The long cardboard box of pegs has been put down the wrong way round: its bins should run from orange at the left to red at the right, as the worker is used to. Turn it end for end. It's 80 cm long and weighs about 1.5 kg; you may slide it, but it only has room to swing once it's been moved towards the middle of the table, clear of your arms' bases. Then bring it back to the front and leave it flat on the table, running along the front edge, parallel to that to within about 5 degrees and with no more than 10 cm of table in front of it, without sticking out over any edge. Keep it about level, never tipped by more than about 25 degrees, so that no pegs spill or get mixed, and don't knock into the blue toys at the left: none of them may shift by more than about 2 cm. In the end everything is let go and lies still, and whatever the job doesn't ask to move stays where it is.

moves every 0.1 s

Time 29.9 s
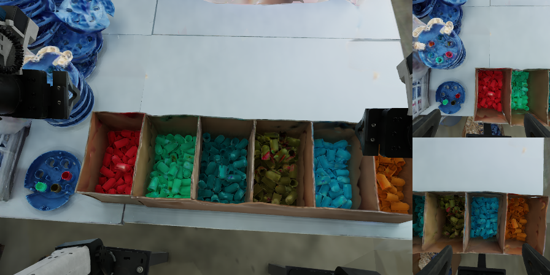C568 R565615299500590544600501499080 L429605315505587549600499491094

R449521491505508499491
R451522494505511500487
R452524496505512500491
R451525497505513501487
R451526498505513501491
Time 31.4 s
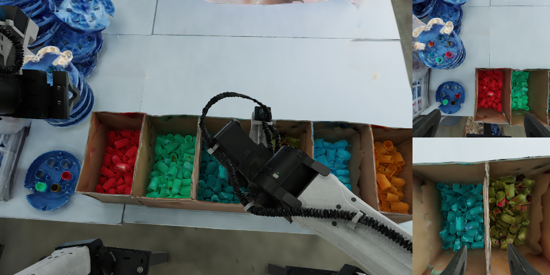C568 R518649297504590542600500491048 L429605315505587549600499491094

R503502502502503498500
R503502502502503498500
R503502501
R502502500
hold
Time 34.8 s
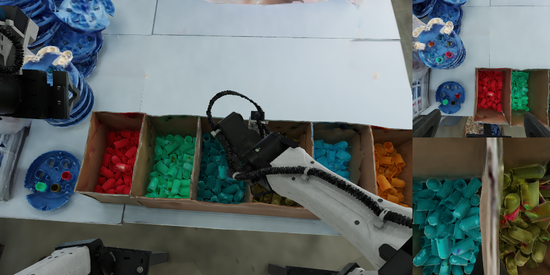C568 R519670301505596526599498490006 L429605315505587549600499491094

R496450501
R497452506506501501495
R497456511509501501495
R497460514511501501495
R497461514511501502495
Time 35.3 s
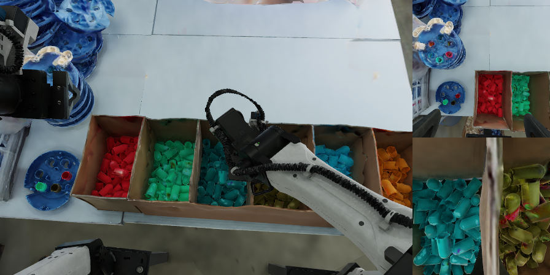C568 R519668298505598520599497490006 L429605315505587549600499491094

R497461514511501502495
R497461515511501502495
R497463515511501502495
R497467515511501502495
R497473513511501502495
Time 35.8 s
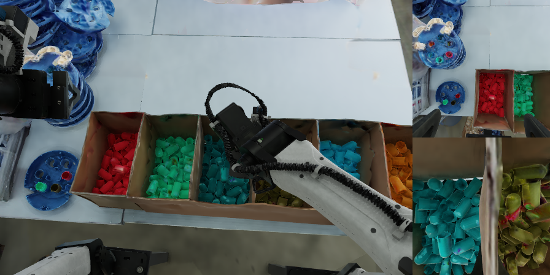C568 R520661299507597523599496489006 L429605315505587549600499491094

R495483511508501503495
R494492508505500503495
R493499505502500502495
R494501504
R495501504
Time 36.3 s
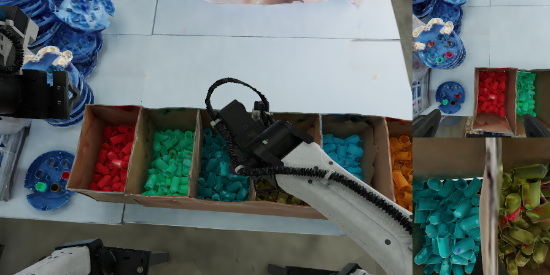C568 R520658300506596527599497489006 L429605315505587549600499491094

R496501504
R496501505
R496501505
R497501504
R497501504
R498502503
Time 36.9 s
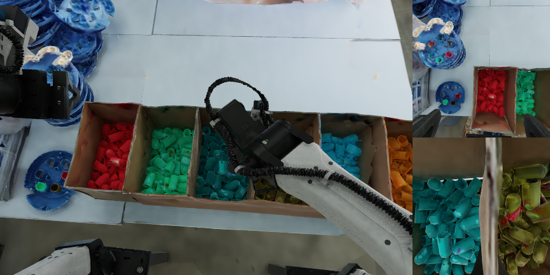C568 R519658301505596528599498489006 L429605315505587549600499491094

R499502502
R500502501
R500503500
R500503500
R500503500
R500502500
hold
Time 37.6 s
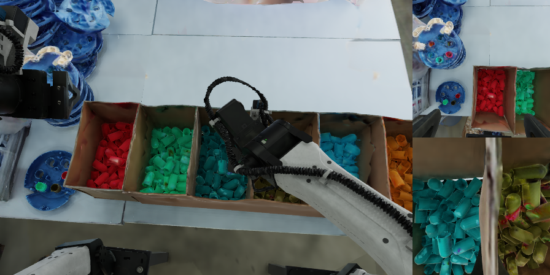C568 R518658301505596528599498489006 L429605315505587549600499491094

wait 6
R497501505499492501495
R493501511499484501495
R489501525499476502495
R488500538499471503495
R488499548501469504495
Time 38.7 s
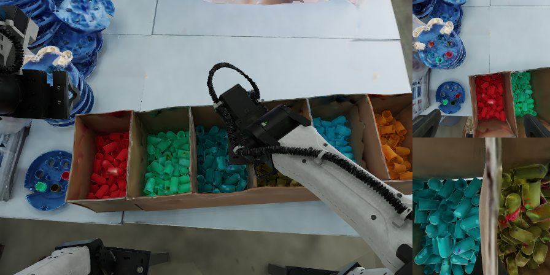C568 R517659309500597525600498506006 L429605315505587549600499491094

R488497552502468505495
R488495549503468506495
R487495544502467507495
R487495537501467507495
R486495531501466508495
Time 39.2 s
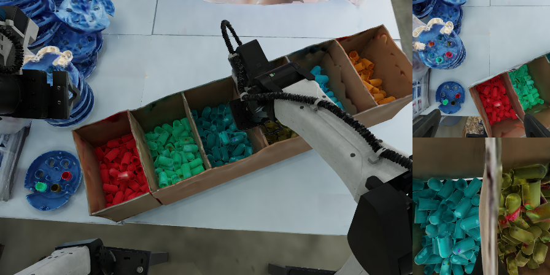C568 R518660329491596525593499536006 L429605315505587549600499491094

R486494524500466508495
R486493518499467508495
R486493511497467509495
R486493505496468509495
R486493498495468510495
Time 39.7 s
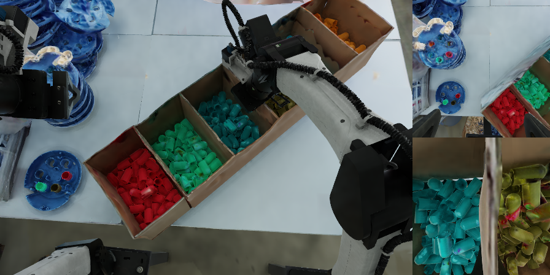C568 R517661341483596521577500564006 L429605315505587549600499491094

R485493493494468510495
R483492489493468511495
R481491486492468512495
R479490483492468513495
R478489480492469514495
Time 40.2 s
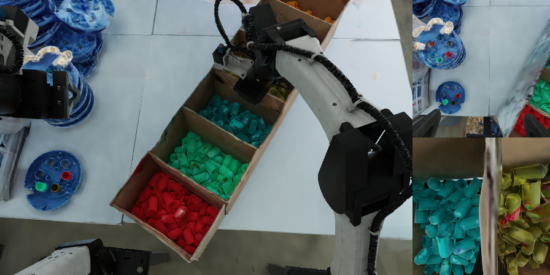C568 R516661344478597512553502585006 L429605315505587549600499491094

R476488476491469514495
R475488474490470514495
R473488472490472514495
R471488470489473515495
R470488469489476514495
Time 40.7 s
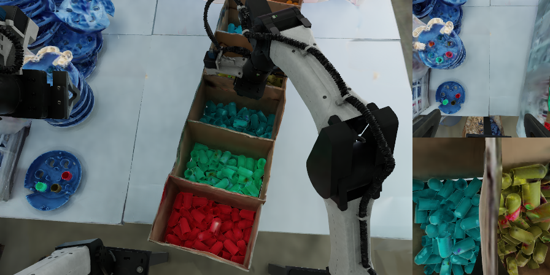C568 R513661345475597504526502596006 L429605315505587549600499491094

R469488469488479514495
R468487472490483515495
R467487474491486515495
R471495474491490515495 L500500500500503500500
R475503474490493515495 L500501500500506500500
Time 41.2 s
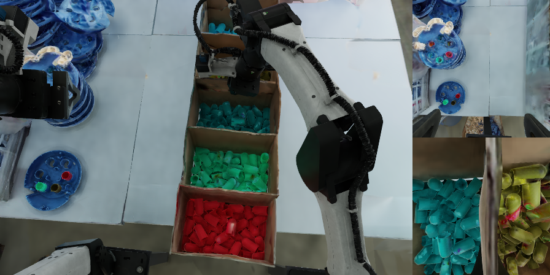C568 R509661346474596502512501599006 L429605315505587549599500490094

R480514474489495514495 L502503502500512500500
R482522475489496513495 L503505504499518500500
R485520476491497511495 L506509507499524499495
R485515480493497511495 L509510508499527499495
R488510480493498509518 L513511509499529498493
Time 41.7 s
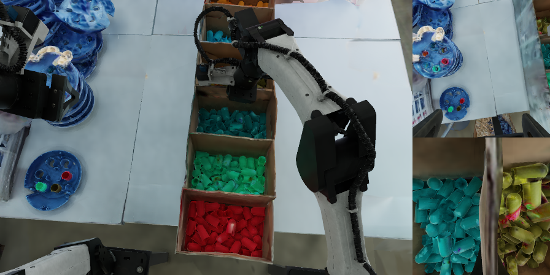C568 R509670347473596503511500599007 L429608318513588546596501471089

R492507478492499507518 L516512509500530498500
R494506483494500504534 L519514511500530498494
R499512481492501501520 L521515512500530498500
R505505477490502500511 L525517515500530498493
R511494472487502501500 L529520517500530498495
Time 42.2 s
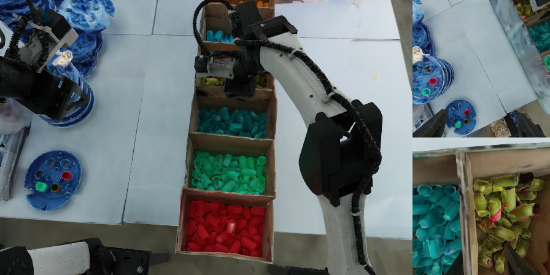C568 R508666352471595513513491599042 L433615323526589536582500442078

R520475469487503502500 L535521520501530498492
R527459466487505504500 L539521521502530497495
R540453463486508505500 L542523523502529497492
R548456460485510507500 L545525524501529497494
R553470452483512508500 L549527525501528497491
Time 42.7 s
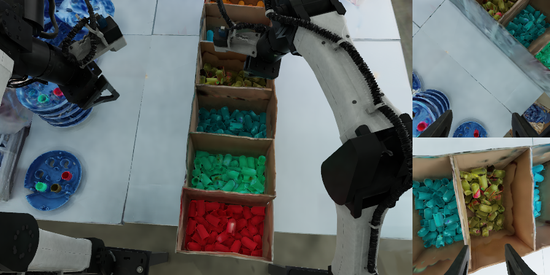C568 R521642353470592526523481595042 L447626331536590523557498418066

R551485444480513510500 L552526525501528497494
R548501436478513512500 L556523526503527497491
R546509435478513514500 L559521526504527496493
R544515435479512515505 L563522524503527496490
R542515436482512517505 L565523522502527496493
